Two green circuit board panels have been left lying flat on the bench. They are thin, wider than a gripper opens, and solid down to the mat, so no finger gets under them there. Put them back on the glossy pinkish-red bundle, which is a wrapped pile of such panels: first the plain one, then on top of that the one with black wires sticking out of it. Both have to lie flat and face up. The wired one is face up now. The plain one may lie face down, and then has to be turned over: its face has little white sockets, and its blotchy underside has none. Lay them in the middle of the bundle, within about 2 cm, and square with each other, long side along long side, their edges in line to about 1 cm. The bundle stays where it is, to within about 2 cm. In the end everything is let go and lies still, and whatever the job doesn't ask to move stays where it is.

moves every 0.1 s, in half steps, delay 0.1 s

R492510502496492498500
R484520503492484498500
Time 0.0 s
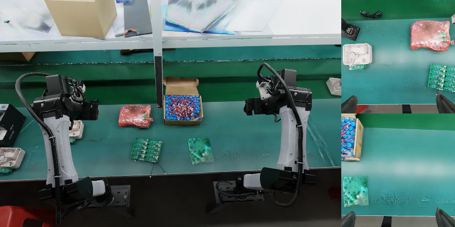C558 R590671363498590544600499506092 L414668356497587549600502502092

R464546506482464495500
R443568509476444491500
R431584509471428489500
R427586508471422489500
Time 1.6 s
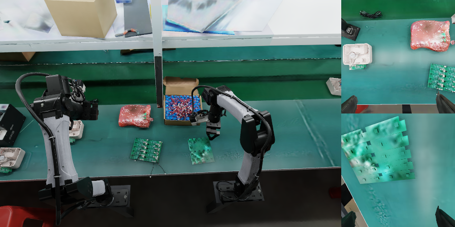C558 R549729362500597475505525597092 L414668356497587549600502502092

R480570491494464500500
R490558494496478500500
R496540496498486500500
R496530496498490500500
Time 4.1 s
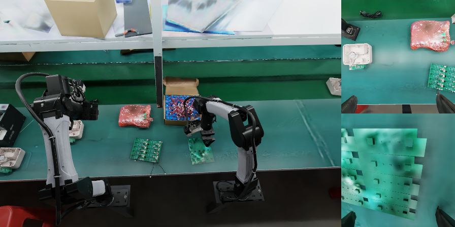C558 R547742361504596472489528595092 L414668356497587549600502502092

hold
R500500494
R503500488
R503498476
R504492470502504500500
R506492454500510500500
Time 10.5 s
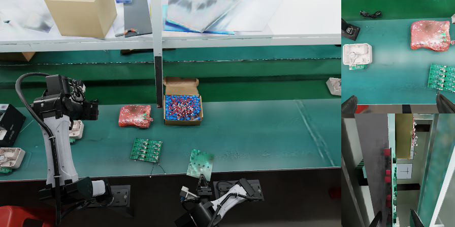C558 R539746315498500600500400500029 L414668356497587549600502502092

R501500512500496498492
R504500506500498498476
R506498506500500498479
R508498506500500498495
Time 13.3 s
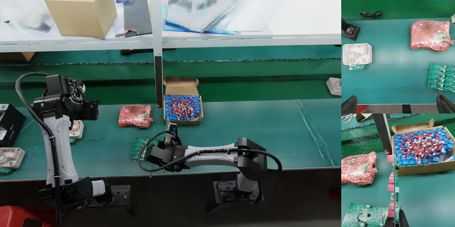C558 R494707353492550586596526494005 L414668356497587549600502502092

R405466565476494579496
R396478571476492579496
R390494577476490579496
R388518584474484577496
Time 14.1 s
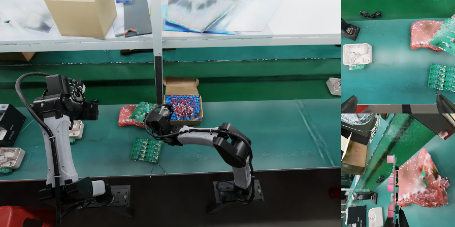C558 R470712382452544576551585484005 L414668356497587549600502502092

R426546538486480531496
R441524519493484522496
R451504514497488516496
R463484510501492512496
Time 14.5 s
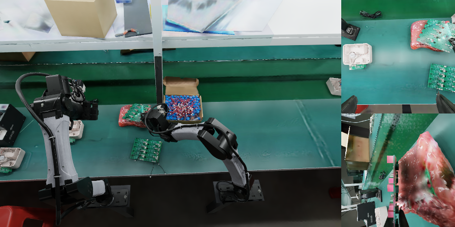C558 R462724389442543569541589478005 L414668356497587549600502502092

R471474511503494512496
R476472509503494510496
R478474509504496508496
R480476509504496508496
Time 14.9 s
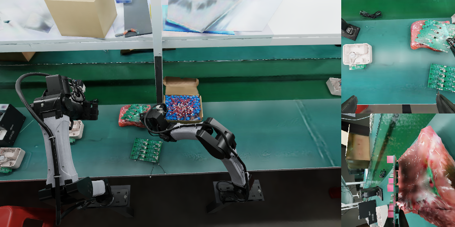C558 R461724389441543568539589478005 L414668356497587549600502502092

R480478507504496508496
R484484505502496506496
R490490501
R494496502
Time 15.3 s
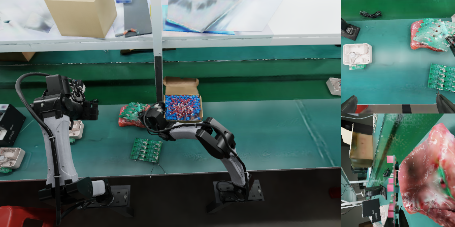C558 R459721390439540568537591480005 L414668356497587549600502502092

hold
hold
hold
hold
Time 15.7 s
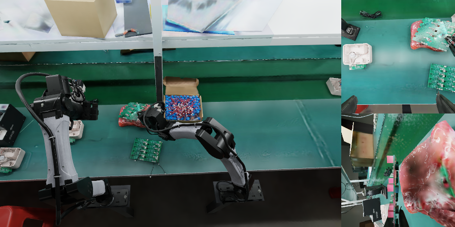C558 R458721390438540568537591480005 L414668356497587549600502502092

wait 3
R502508506
R503516512
R505524516
R507530514
R504524508
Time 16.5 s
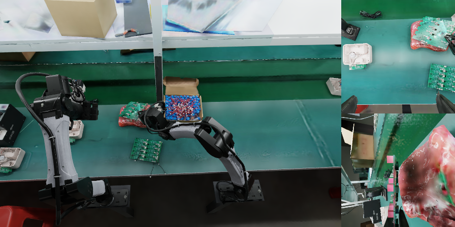C558 R459723392438539568536591480005 L414668356497587548600502502092

R500518502
R498512498
R498508496
R500506496502498498521
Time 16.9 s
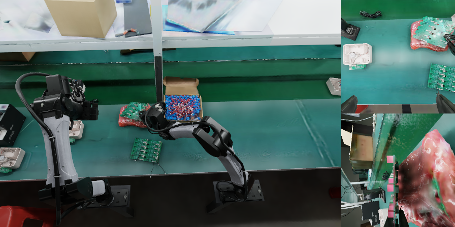C558 R459726393439539568535591479005 L414668356497587548600502502092

R500506496500498498521
R500508494500498496515
R502510494
R502510494
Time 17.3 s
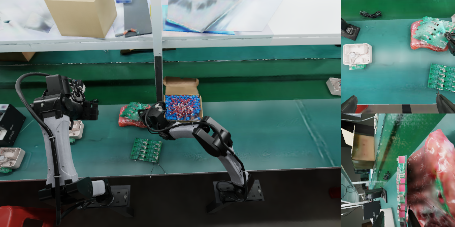C558 R459725394438538569534592480025 L414668356497587548600502502092

R502510494
R502508494500498496529
R500508496500500496529
R500508496500500498514
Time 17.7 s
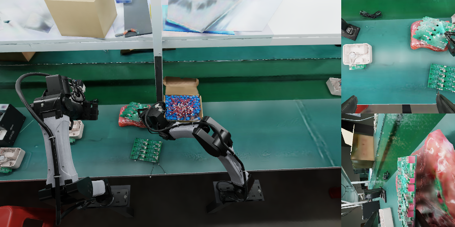C558 R459725393438538569535592481046 L414668356497587548600502502092

R502506496
R502506498
R502506498
R502506498498500500530
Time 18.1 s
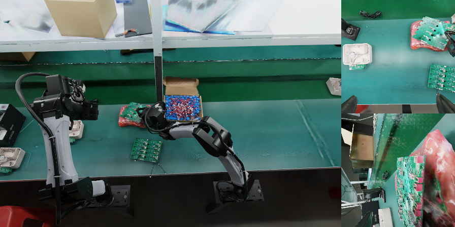C558 R459726393438539568536591481053 L414668356497587548600502502092

R502506498498500500530
R502506498498500498514
R502506498
R502504498
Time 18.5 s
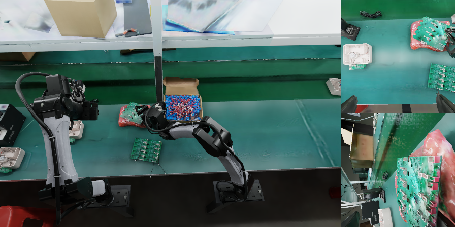C558 R459726393438539568536591481083 L414668356497587548600502502092

R502504498
R508504490
R515500483
R523492477
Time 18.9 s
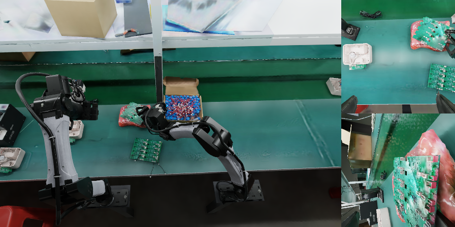C558 R460728392439540568537591480083 L414668356497587548600502502092

R527478473
R532476468
R532474466
R526462469 L510510503496508502500
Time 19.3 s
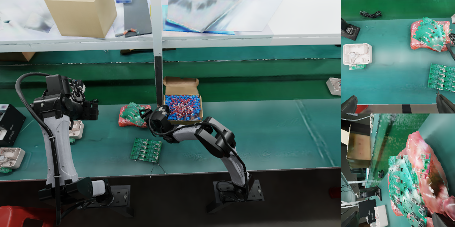C558 R465728389439541568537590479083 L414668356497587548600502502092

R519448473 L520520505492518504500
R537406478504496492500 L541548512482538505500
R557362483507492482500 L559572515472558509500
R585322490513486477500 L575590518463572510500
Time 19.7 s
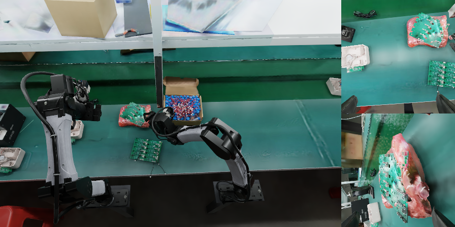C558 R473727383443552564549584475083 L419673357502591542599504487092

R604308497517482475500 L583594516463580512500
R632342507516480467500 L587596512465584510500
R640374507514478461500 L586596508465586510500
R642388507514474461500 L586598506468588508500
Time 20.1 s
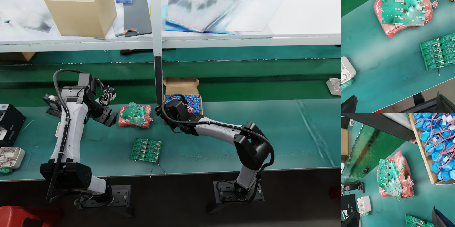C558 R493710381451564559566571477083 L431687360509597522588503452092

R640386507516472465500 L588600504468590506500
R640378503518470467500 L588602500470590504500
R638378497518470467500 L588602498472590505500
R639378489520468469500 L588606492472590503500
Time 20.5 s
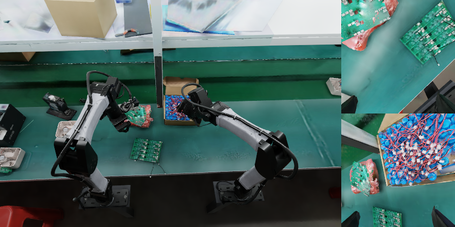C558 R524700379467580550586548481083 L446705361508600496553493415092

R639382481520468469500 L589608490472590503500
R627394478519472471500 L585610488472590503500
R613402480519474473500 L581610486474588503500
R567424489519478483500 L565600489482574499500
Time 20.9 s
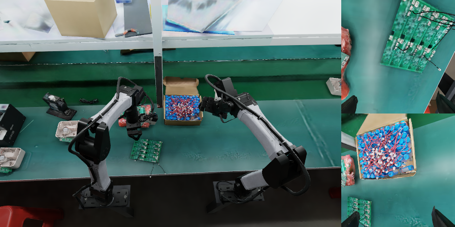C558 R548690375476586545594531490083 L461724359500597477510477403092

R528440499518484493500 L548590494488560497500
R502452502516488499500 L524564497492538498500
R500458502512494503500 L508548492492522502500
R502456502512496505500 L500530492496512502500
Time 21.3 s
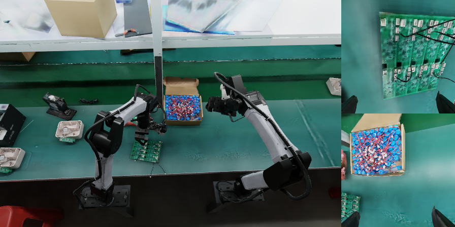C558 R552688374477586546596527497083 L467734359496596474488474404092

R502458502512498505500 L500518494498508502500
R500466502510500504500 L500514492496506502500
R500476498508500502500 L500510494
R500488500 L502512494
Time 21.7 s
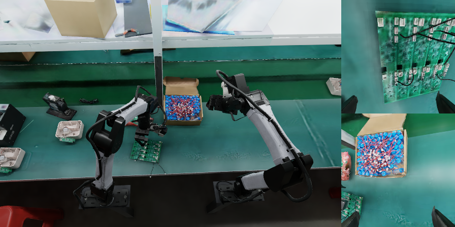C558 R552683375475583549596529499083 L467736359495596474486473405092

R500496500 L502512496
L502510494
L500508496
L500504498
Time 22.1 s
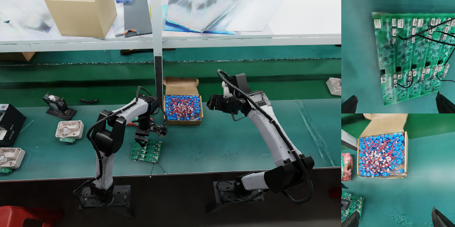C558 R552682375475583550596529499083 L467737358494596473485472405092

hold
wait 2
L500508498
L498514498
L498522494
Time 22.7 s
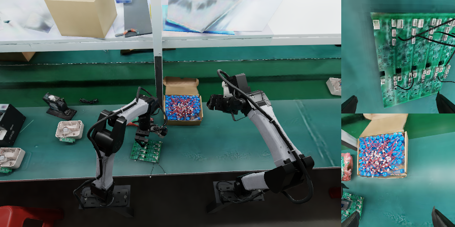C558 R552682375475583550596529499083 L467738358494596473484472405092

L498526492
L499520486
L497512482
L497504478
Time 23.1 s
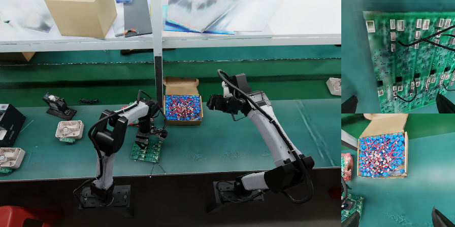C558 R552682375475583550596529500083 L466742357494596472484472405092

L497496476
L496490466502494498500
L494490454500490498500
L495488448500484498500
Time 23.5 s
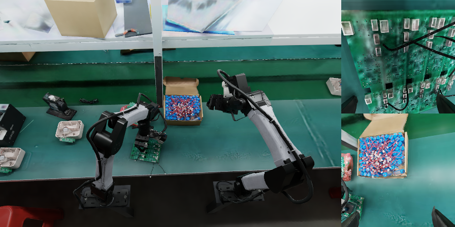C558 R552682375475583550596529500083 L465744352493596473483472405092

L495488444500478498500
L497488440498476498500
L499488440498474496500
L503488440498474496500
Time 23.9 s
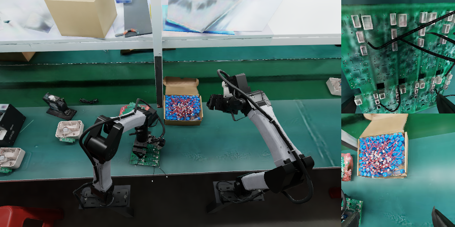C558 R552682375475583550596529500083 L463744344494596474490474404092

L505486436498474496500
L509486438498472496500
L509486440498472494500
L511488442498472494500
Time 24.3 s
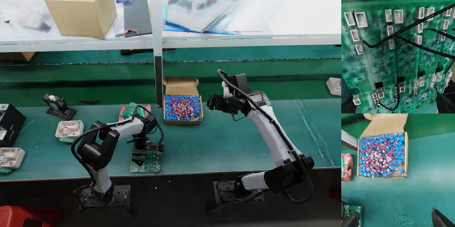C558 R552682375475583550596529500083 L463744334495596473499473404092

L513486443498472494500
L515486451500474494500
L514486461500476492500
L513486477500482492500
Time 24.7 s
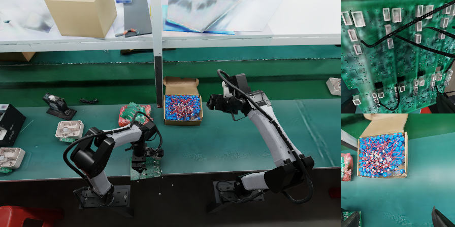C558 R552682375475583550596529500083 L463744326497596473508474404092

L513486489498486492500
L514480501503490490500
L516472509507492488500
L521450519517492481500
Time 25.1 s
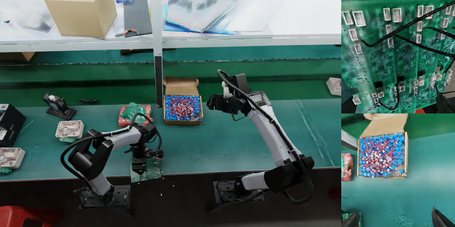C558 R552682375475583550596529500083 L463743326498596473510474404092

L525430527525492475500
L534416508539490484492
L539410486548488496492
L535418450559484517483
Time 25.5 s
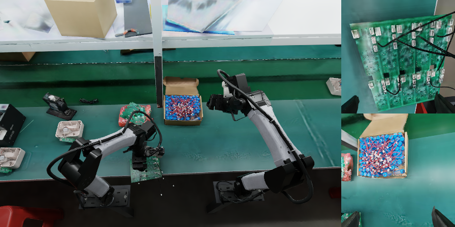C558 R552682375475583550596529500083 L467735327505599487507487401087

L523430433569476529487
L513454433583470530482
L509470446595468523487
L512490461604470509482
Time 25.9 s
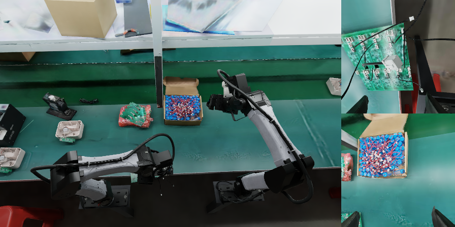C558 R552682375475583550596529500083 L472727308486596524497524403060

L516510465606476501488
L521518471605486489488
L527518473601498481493
L529512483598508469500
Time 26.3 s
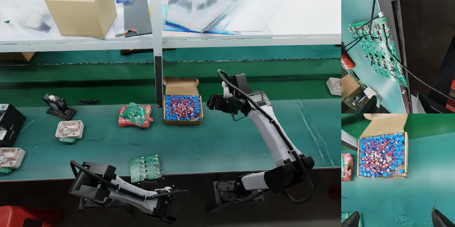C558 R552682375475583550596529500083 L471733300476573564487563423044

L533510486592516463500
L518510505586516454500
L503516518581516450500
L497526526567512451500
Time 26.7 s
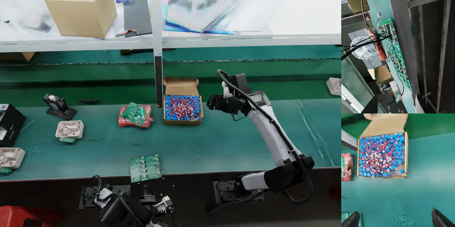C558 R552682375475583550596529500083 L470738299488526596482594472042

L495538528556512457500
L503534520538508464500
L512530509524508469500
L520516499509506472500
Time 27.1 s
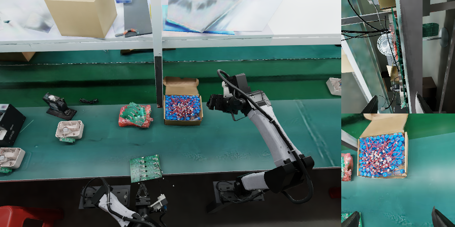C558 R552682375475583550596529500083 L467743303493502600488599498042

L516506497503504478500
L512498497501502484500
L510498497499502488500
L510498499499500490500
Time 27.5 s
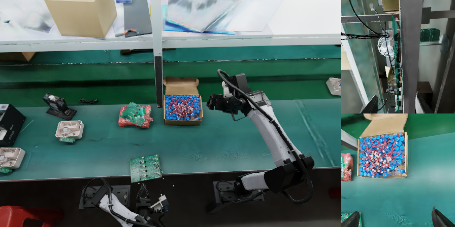C558 R552682375475583550596529500083 L468745303495499600495600500042

L510498499498500492500
L510498497498500492500
L506498498
L504498500
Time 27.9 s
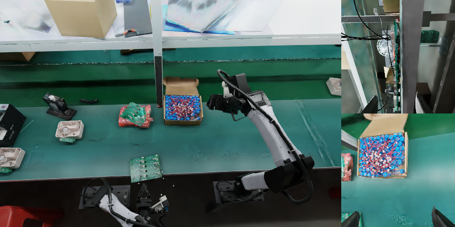C558 R552682375475583550596529500083 L469745302496500600498600500042

hold
hold
hold
hold
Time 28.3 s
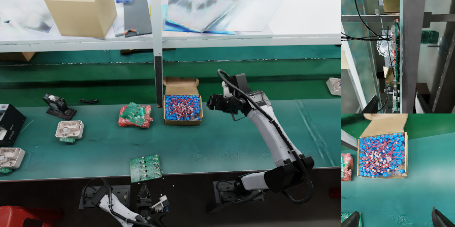C558 R552682375475583550596529500083 L469745303496500600499600500042

hold
L504500508
L503500516
L504502532500500500492
L504502542500502500492
L499502550502504502491
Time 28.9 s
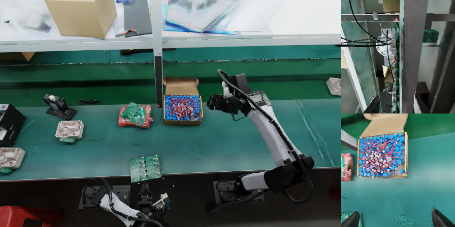C558 R552682375475583550596529500083 L470745306494500600500600500037

L499500550502506502495
L500500540500506502495
L500498532500506502500
L499498518500506502490
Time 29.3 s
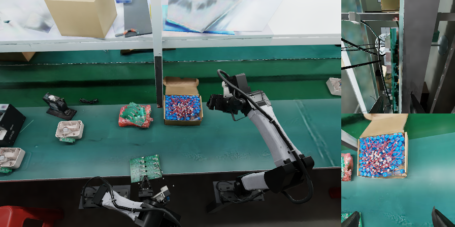C558 R552682375475583550596529500083 L470746314494500600500600500028

L499498510500506502492
L498500504502504502476
L496498504502504504479
L494498504502502504490
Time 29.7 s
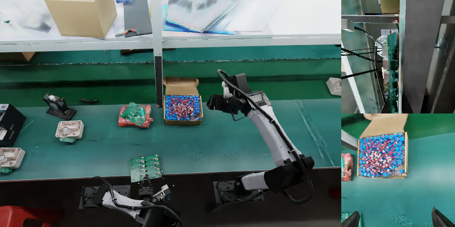C558 R552682375475583550596529500083 L471746314495500600500600500010

L492498504502502504490
L492490504500500504490
L492480504
L494454508494496502490
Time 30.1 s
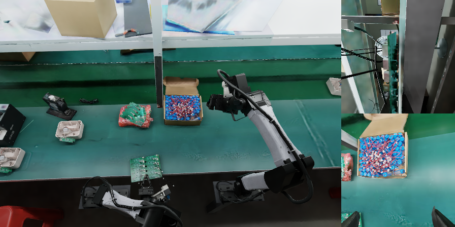C558 R552682375475583550596529500083 L471745314496501600501600499011

L497434512488492501490
L503418528470486498490
L504414544454482500490
L503414568440486503490
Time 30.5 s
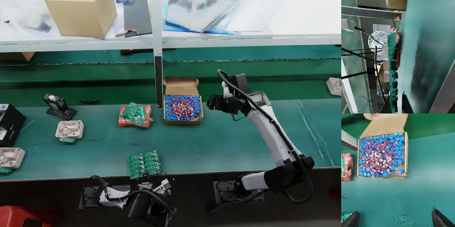C558 R552682375475583550596529500083 L471734318490513599513598488011

L502416584433494513490
L495418604435514525490
L490422620435530525490
L479420637445550521490
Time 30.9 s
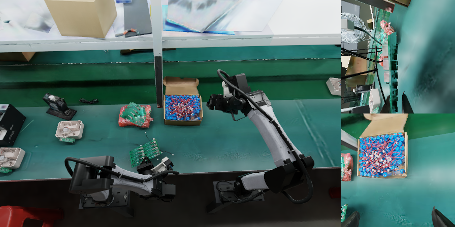C558 R552682375475583550596529500083 L471722330485544588534586463011

L474414655455568514490
L459424668477588513490
L451436676497604514490
L441464675519618519490
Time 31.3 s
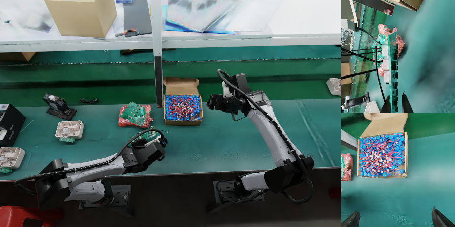C558 R552682375475583550596529500083 L465712354498561579538574444011

L437486669537626524490
L437512643550628533490
L446536613556626537490
L472560571550618537490
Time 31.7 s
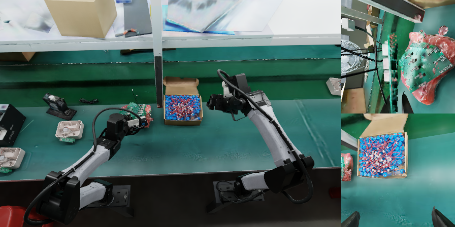C558 R552682375475583550596529500083 L445709383522543587516587453011

L492566542547604530490
L529562515533582520490
L550556509521562511490
L552536507514542505490
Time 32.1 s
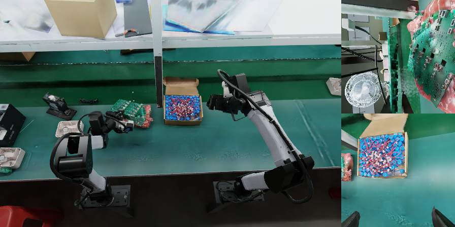C558 R552682375475583550596529500083 L441721391548533581491594468011

L540524510510528501490
L529504511510518501490
L524496509506514500490
L522492509506512500490
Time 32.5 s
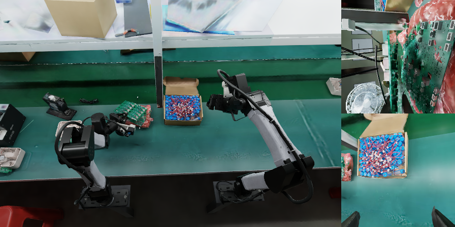C558 R552682375475583550596529500083 L442725391553532579489595470011

L522490509506512500490
L522490509506512500490
L522490509506512500490
L516494505504510500490
L510500501502508500490
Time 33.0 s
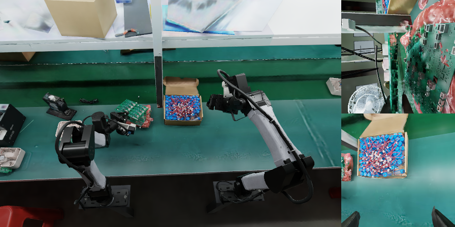C558 R552682375475583550596529500083 L444724392556530577487595472011

L506500500
hold
hold
hold
